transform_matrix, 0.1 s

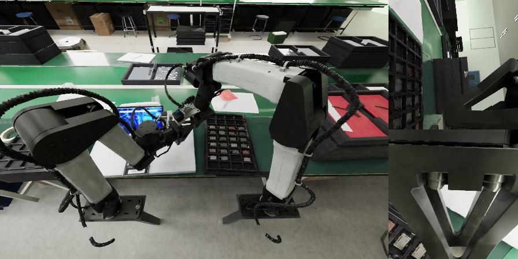R 287 -16 138, -7 23 -97, 80 59 8, 28. L 281 -2 133, 56 -83 -2, -7 -7 100, 22. Camera -77 -1 558, 62 -2 -79, -2 -100 1
right matrix: -0.591 0.804 -0.068 0.287 0.775 0.589 0.230 -0.016 0.225 0.084 -0.971 0.138; gripper: 0.028
left matrix: 0.825 -0.069 0.561 0.281 0.557 -0.070 -0.827 -0.002 0.096 0.995 -0.019 0.133; gripper: 0.022

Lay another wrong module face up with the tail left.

right matrix: -0.568 0.821 -0.052 0.289 0.793 0.563 0.232 -0.017 0.220 0.091 -0.971 0.139; gripper: 0.024
left matrix: 0.825 -0.069 0.561 0.281 0.557 -0.070 -0.827 -0.002 0.096 0.995 -0.020 0.133; gripper: 0.019
